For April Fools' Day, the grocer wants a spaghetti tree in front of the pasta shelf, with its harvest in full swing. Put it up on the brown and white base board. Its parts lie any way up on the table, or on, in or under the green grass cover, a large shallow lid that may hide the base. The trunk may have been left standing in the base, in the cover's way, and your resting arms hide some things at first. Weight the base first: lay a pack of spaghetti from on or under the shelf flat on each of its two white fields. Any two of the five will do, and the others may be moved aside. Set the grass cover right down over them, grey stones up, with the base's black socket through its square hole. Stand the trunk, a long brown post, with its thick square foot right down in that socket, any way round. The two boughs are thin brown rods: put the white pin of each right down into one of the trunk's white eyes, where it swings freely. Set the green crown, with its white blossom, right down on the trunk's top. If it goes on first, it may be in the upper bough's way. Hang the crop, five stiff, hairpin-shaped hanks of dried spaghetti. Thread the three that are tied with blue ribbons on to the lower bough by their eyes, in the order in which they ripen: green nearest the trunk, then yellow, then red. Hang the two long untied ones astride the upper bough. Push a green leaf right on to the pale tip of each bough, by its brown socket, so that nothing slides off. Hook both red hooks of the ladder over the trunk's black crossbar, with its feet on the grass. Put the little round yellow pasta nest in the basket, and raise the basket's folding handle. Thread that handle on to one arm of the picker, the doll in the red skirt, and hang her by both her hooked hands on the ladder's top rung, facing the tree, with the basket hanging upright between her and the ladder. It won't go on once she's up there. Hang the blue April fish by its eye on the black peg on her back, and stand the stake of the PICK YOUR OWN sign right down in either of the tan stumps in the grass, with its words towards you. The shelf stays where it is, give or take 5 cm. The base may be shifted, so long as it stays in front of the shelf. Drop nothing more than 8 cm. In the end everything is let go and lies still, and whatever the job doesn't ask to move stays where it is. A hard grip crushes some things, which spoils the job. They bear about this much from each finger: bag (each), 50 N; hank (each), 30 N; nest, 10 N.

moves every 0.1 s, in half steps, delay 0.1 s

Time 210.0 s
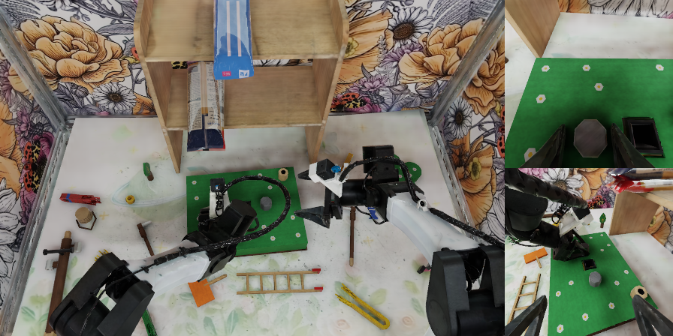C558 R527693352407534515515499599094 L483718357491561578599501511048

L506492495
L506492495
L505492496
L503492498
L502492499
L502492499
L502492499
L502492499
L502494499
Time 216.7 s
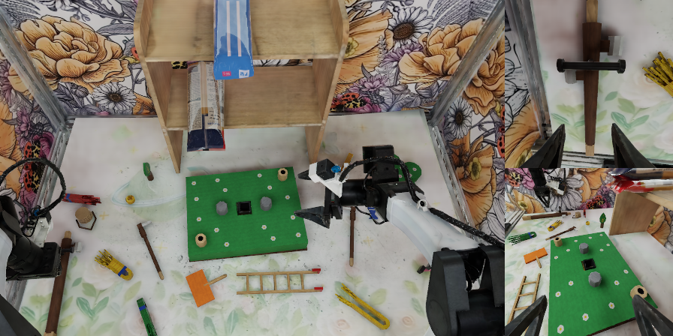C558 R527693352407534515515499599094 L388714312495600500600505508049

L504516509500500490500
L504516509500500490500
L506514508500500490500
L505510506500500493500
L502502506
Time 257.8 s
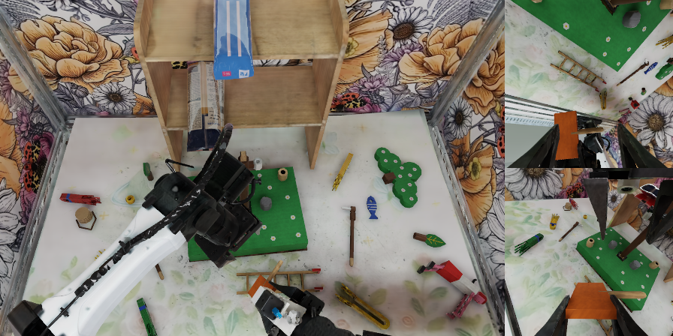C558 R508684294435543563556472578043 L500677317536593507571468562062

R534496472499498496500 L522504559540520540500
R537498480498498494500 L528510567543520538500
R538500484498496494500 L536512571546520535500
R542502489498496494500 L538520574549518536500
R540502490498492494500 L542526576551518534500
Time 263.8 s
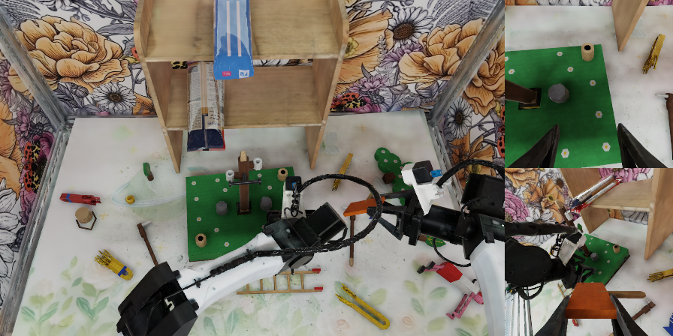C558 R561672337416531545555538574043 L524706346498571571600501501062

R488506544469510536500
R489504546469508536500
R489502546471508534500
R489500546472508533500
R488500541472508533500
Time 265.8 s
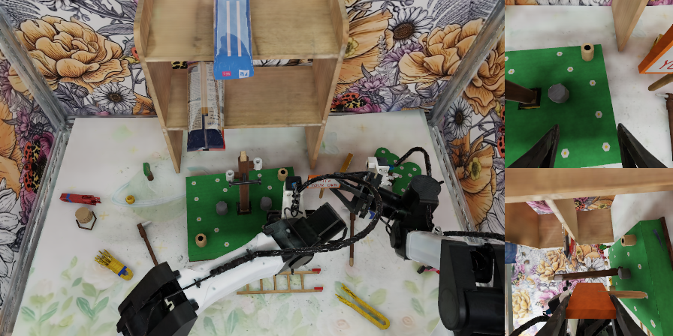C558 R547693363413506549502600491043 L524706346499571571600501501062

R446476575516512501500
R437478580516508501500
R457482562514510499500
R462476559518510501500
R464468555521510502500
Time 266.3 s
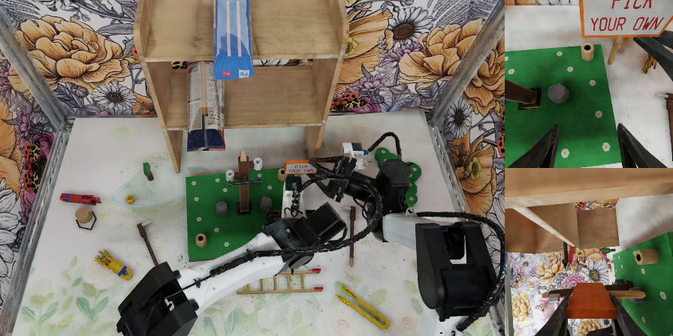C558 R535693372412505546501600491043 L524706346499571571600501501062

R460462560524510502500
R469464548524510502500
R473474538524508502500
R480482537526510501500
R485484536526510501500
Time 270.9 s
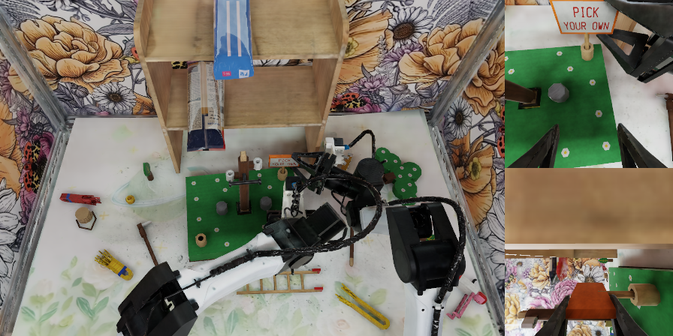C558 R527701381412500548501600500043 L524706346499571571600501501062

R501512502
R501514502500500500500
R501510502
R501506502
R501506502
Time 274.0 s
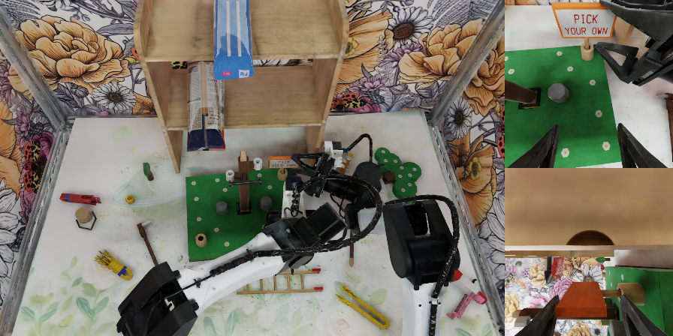C558 R526705381412500548500600500066 L524706346499571571600501501062

R500492500
R500492500
R500494500
hold
hold
hold
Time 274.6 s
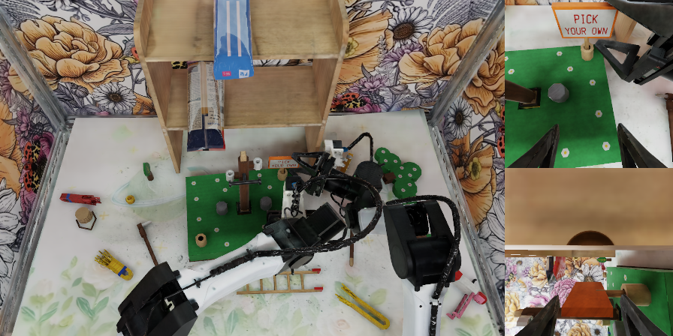C558 R527703381412500548500600501066 L524706346499571571600501501062

hold
R515502484503496498500 L487486492500498503500
R530500467506492498500 L475474484498498507500
R550520457500492493500 L468448474500496503500
R561538454495494486500 L462422466502496499500
R544538465493496488500 L467422470505496496500
R535542454490496483495 L462436463505498496500
R531544442486494475495 L453464458503498500500
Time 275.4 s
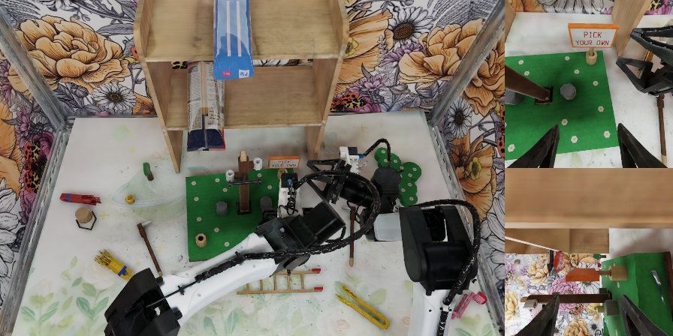C558 R537705376412504548504600500066 L522696343500570571600498502062

R533544430484496469491 L448488454
R533538430486498465491 L454488459
R529544428484496462491 L461488464501498502500
R524556425480496460491 L464492469501500504500
R525564424476496458491 L473494478
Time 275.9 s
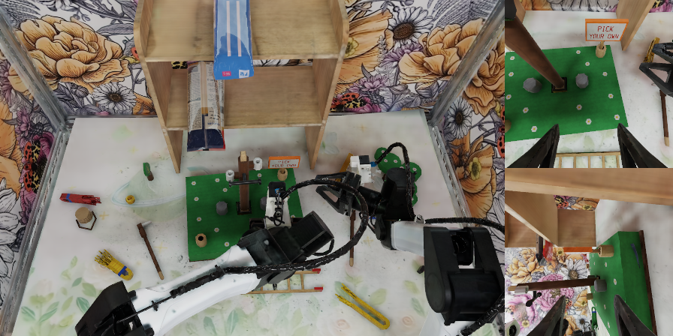C558 R542705366415520548522598498051 L515695336500571570600499501062

R528570421475496456491 L482494486
R534568425472496453491 L487496492
R536566428473496450493 L488496494
R538560437473496448500 L488494494
R537548450478494447500 L489492496
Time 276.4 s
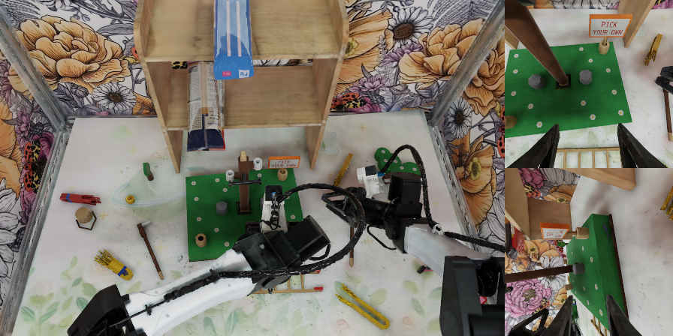C558 R547709356423545546547588492036 L513695334500572570600500500062

R540540463479494446500 L493492498
R539536466479494446500 L494496499
R541538464478496444500 L496502501
R540538463478496444500 L497504500
R538536461478494444500 L499504498
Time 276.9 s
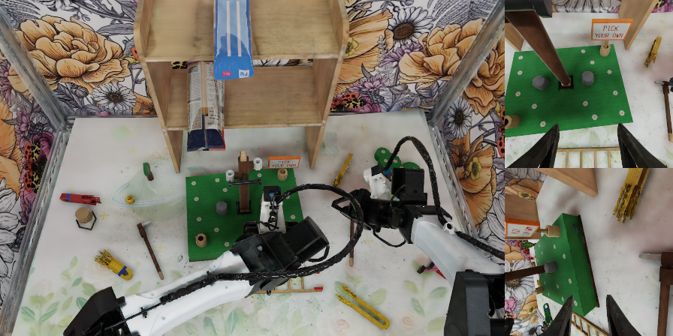C558 R555712353442569543572568487036 L512693334499570571600500501062

R540532463478494444500
R541530464478496444500
R541528464478496444500
R542526466478498444500
R542524466479498448500
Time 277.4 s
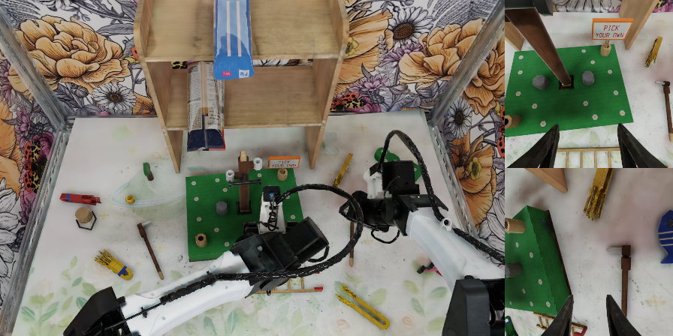C558 R561714351467587538590541484036 L512694334499570571600500501062

R536524468480498457500
R533524470480498460500
R530524470479498458500
R522522476482498469500
R519528476480498470500
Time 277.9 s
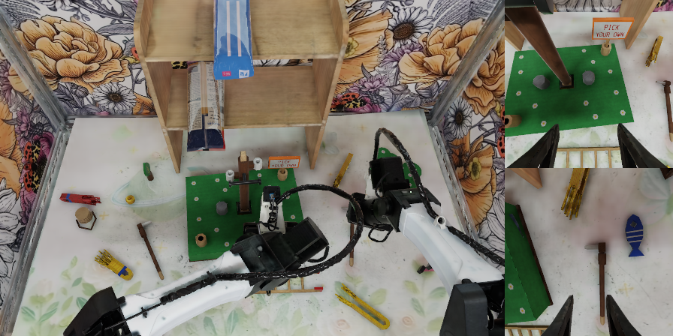C558 R566713349489593535597517484036 L512694334499571571600501501062

R521534474479498468500
R512534476480496473500
R503534480482494479500
R504532479482496486500
R506530481482498489500
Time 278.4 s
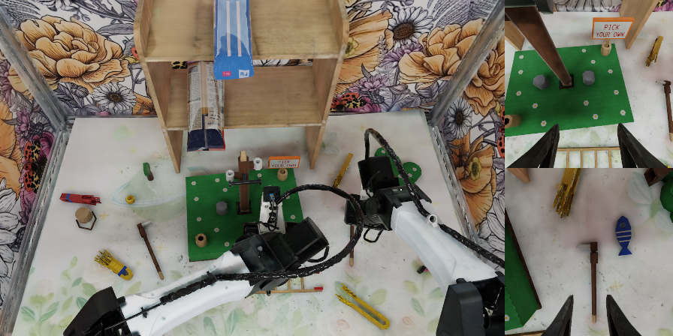C558 R567714348501594534599505485036 L512694334499571571600501501062

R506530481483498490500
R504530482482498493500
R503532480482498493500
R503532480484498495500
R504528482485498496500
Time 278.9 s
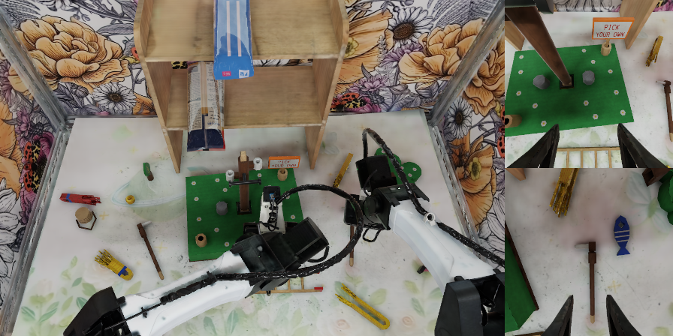C558 R568715348503595531599502485036 L512694334499571571600501501062

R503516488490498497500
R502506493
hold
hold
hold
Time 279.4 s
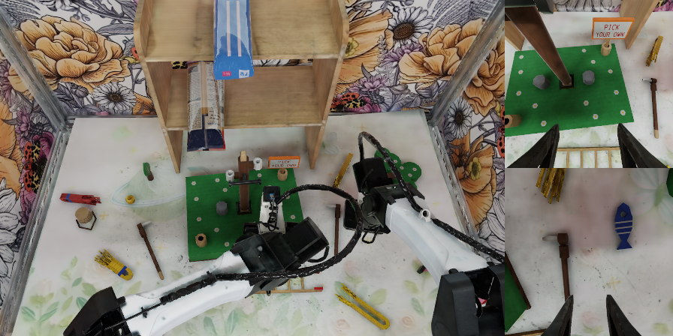C558 R568718346504596526599499486036 L512694334499571571600501501062

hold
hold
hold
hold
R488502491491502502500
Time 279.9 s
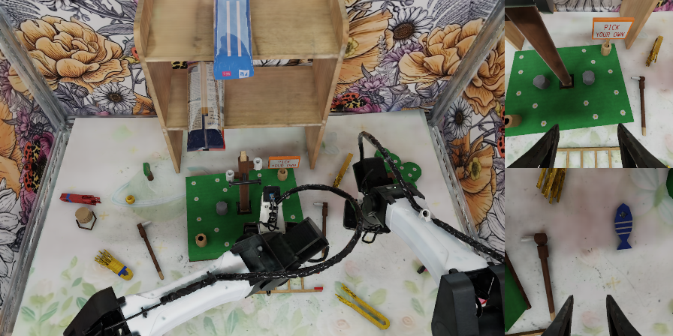C558 R568718346504596526599499486036 L512694334499571571600501501062

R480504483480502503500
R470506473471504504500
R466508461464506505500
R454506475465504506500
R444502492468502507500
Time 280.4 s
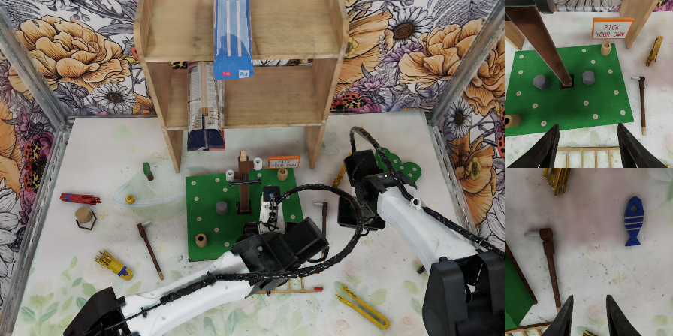C558 R564718346505599516599498487036 L512694334499571571600501501062

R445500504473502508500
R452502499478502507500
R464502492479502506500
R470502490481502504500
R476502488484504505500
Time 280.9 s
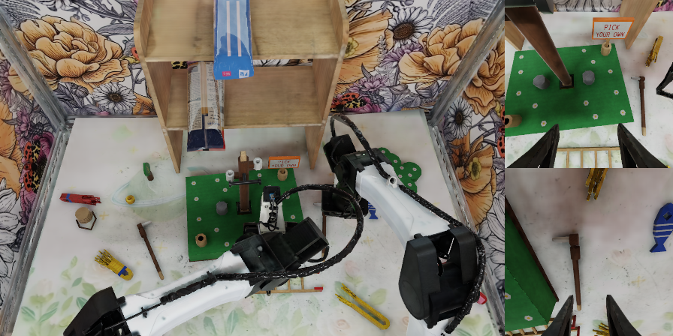C558 R555717351503600506599498489036 L512694334499571571600501501062

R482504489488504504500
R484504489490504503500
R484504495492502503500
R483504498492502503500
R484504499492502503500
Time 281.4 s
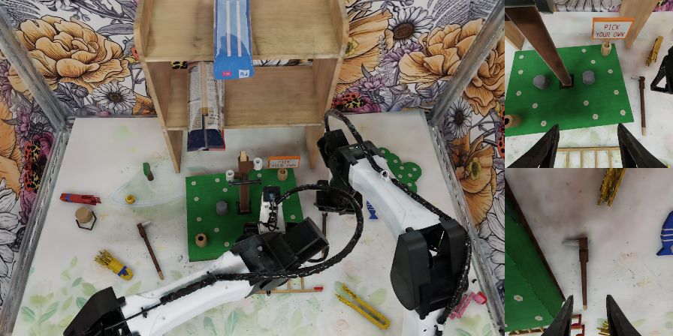C558 R553717353502600504599498490036 L512694334499571571600501501062

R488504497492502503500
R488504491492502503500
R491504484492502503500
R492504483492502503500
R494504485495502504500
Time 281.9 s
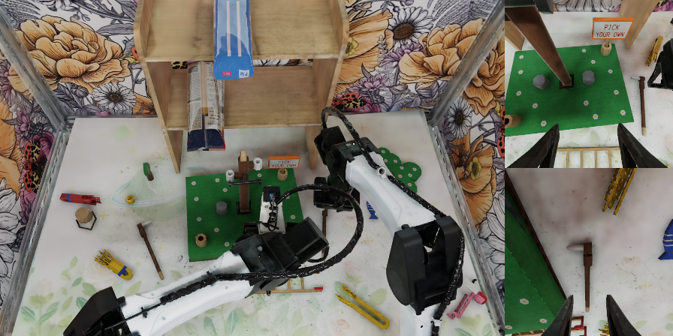C558 R551717354502600504599498490036 L512694334499571571600501501062

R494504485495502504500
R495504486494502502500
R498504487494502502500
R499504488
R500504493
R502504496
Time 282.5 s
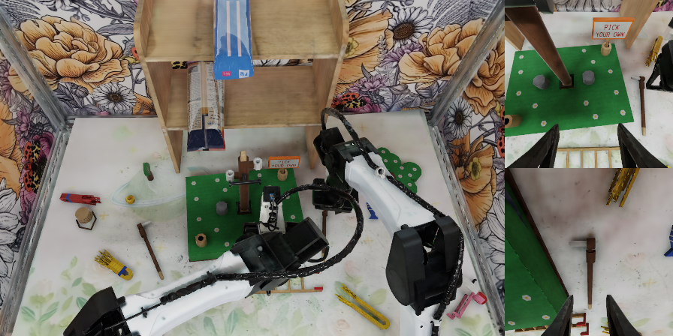C558 R550717353501600502599500489036 L512694334499571571600501501062

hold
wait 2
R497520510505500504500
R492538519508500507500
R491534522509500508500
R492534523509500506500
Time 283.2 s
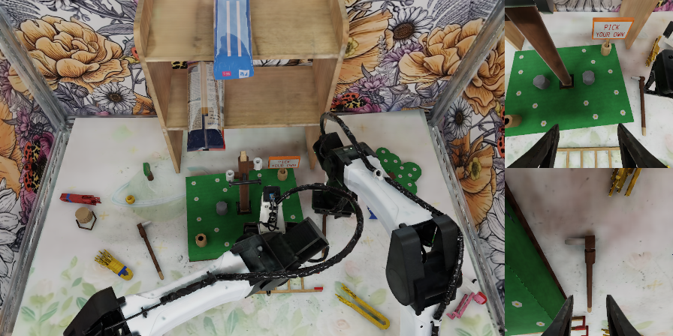C558 R550721351500600500599500489036 L512694334499571571600501501062

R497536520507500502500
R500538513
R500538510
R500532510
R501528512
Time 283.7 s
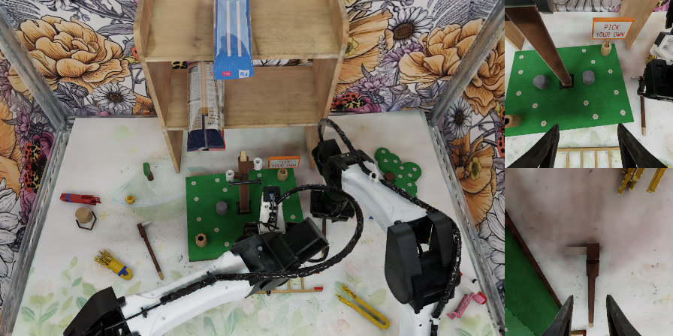C558 R550727352499600500599501489036 L512694334499571571600501501062

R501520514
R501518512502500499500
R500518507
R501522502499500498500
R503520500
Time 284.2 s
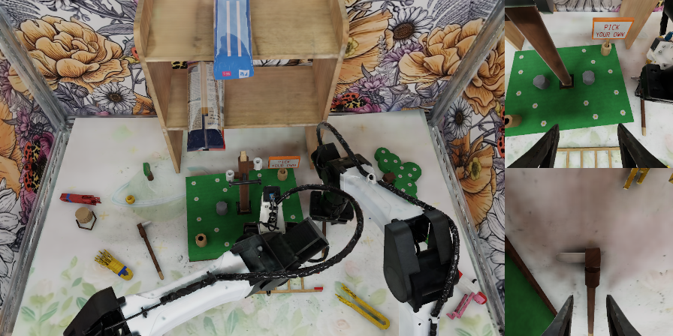C558 R550730351499600500599501489036 L512694334499571571600501501062

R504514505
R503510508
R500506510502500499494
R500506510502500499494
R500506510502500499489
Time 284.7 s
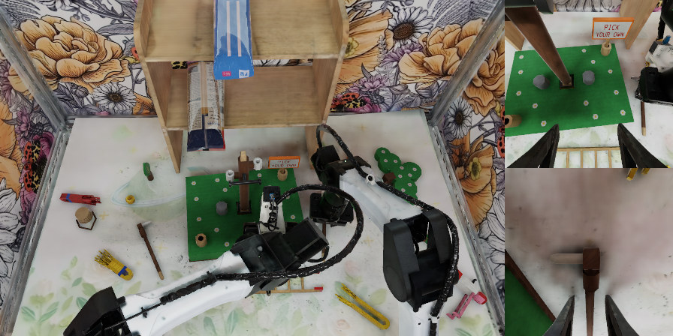C558 R550732351500600499599500489032 L512694334499571571600501501062

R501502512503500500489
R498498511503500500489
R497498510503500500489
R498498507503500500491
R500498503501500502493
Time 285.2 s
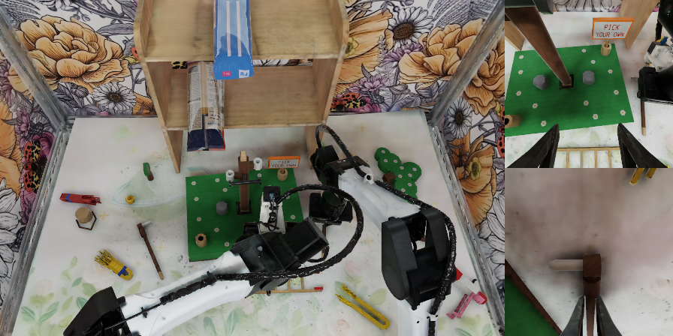C558 R550733351500600500599500489011 L512694334499571571600501501062

R501498502500500500495
R500498500500500500495
R500498500500500500495
R500498500500500500504
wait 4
R510476487496500495500 L499494498498508501500
R519452476490498490500 L496488495497518502500
R518424481497494482500 L497484492495526504500
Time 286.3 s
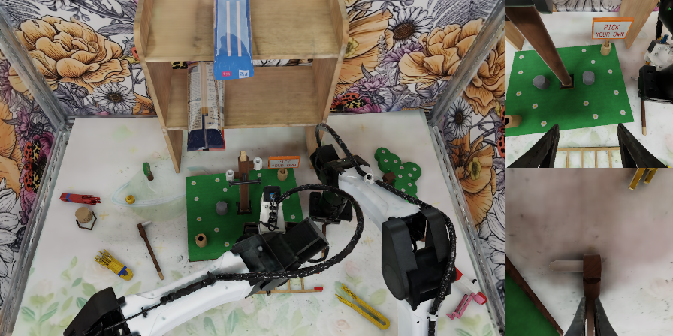C558 R550732351500600499599500489008 L512694333499571571600501500062

R517404490506488478500 L494476489495532504500
R509392488516480471500 L467450480495538504500
R500382483522472466500 L444428472494546502500
R492378479527468462500 L426408465494552502500
R493378478527466460500 L424398462494556499500
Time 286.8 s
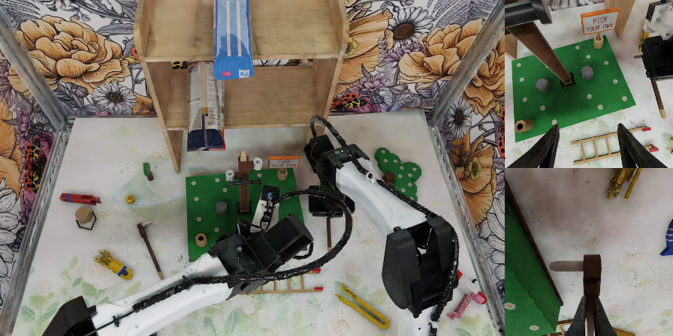C558 R550718351512599505599488497008 L507688330510574566598505480062

R498382481529466458500 L425404456494560502500
R502382483529466456500 L428418451492562503500
R502382486529466456500 L429422456494558502500
R500378487532468456500 L433418460496554498500
R500376487532468456500 L444412469501546494500
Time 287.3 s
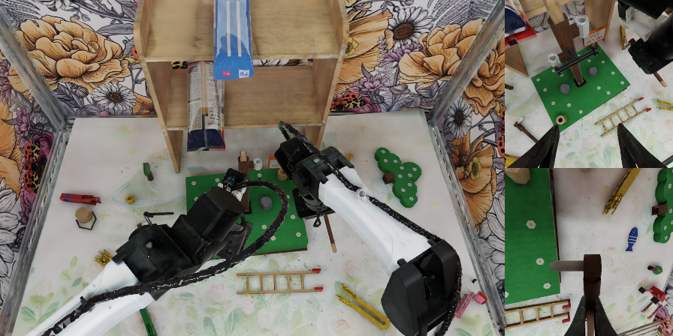C558 R544699348529592525593466515008 L491669326529575559589502454062

R500374487535468456500 L454410472504540492500
R497374492536468458500 L467426472505534494500
R495376496537468460500 L474440475504530495500
R504404502529478468500 L486460478502522496500
R499408508532478469500 L486460488505514494500
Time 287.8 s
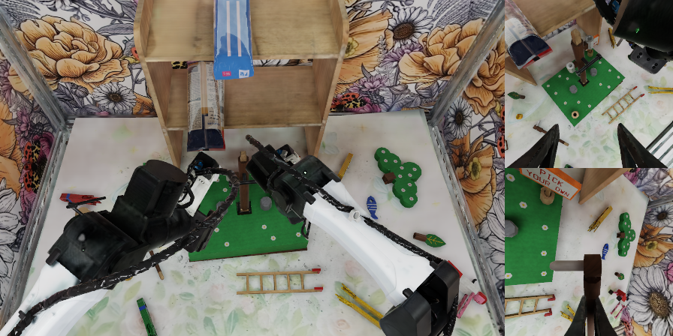C558 R537682346539579547579445527008 L481655325539574555580501441062

R491406512536474468500 L486456498508508491500
R480400517542470466500 L487462500508506491500
R470394520546468468500 L496468498508506491500
R469398526547468470500 L502478493505506494500
R473408530548470467500 L502480493505506494500
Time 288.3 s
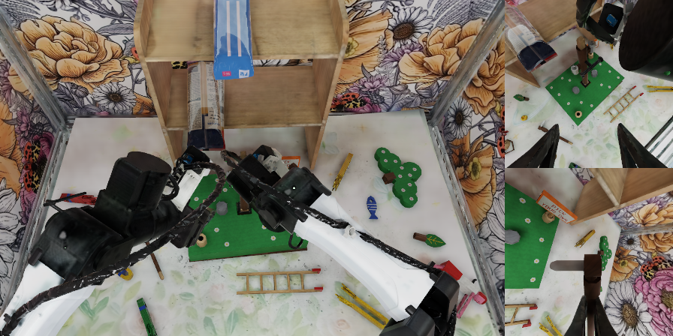C558 R531671347540563566563429530008 L479652325541573555579501439062

R477422530544474465500 L502480493505506494500
R477428530542476466500 L504480495505506494500
R479430526540478470500 L502482496505504494500
R484430522541480474500 L500482497506502495500
R487424520539482478500 L500484497505502496500
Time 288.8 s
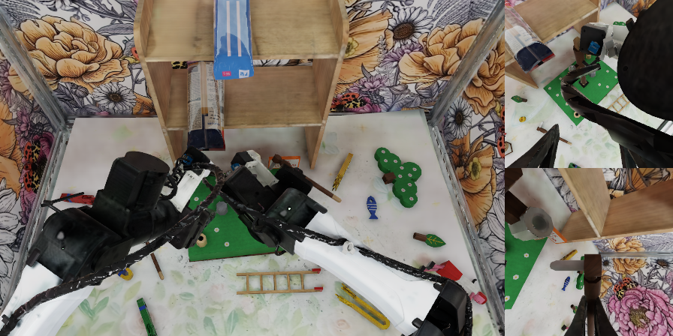C558 R525665352535544583540413529008 L479651324543572554578500437062

R486422518538482481500 L500490500
R485424516538482484500 L502496503
R484430512536482485500 L501500504
R484430512535484486500 L501500504
R487424512534484489500 L501500504
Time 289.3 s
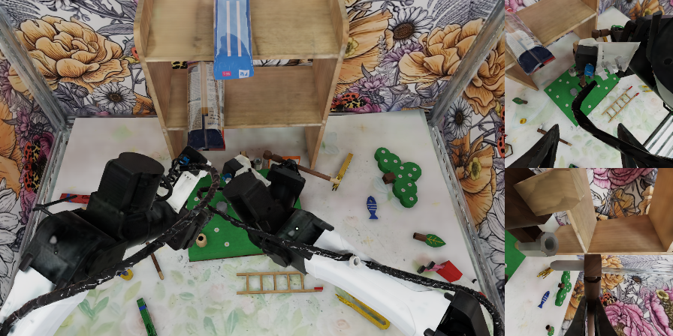C558 R521662355527528592521405523008 L479649324545571555577500437062

R487422510536484488500
R488422507537482490500
R488426507537480490500
R488430507537480492500
R492442503533484498500
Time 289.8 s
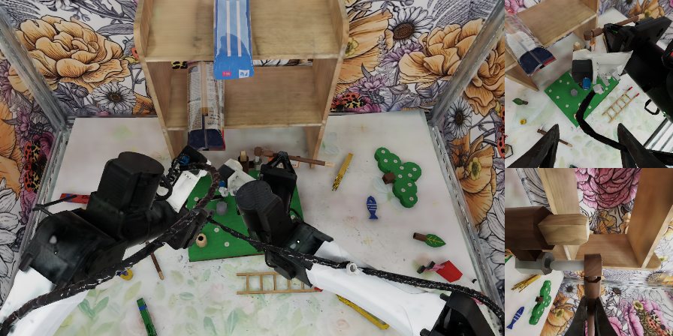C558 R516659358518513598504401512008 L479649324545570555577500437062

R502454503530488503500
R510456500525494506500
R512466499519498508500
R512470496514500509500
R511480494512500509500 L501504502
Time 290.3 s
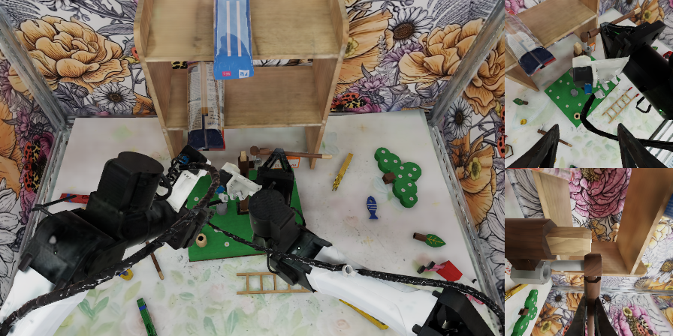C558 R515657359512504599498400504008 L479649324545570555577500437062

R514490495509500508500
R514492495509502508500
R514494495509502508500
R512488496509502508500
R510488497508502507500
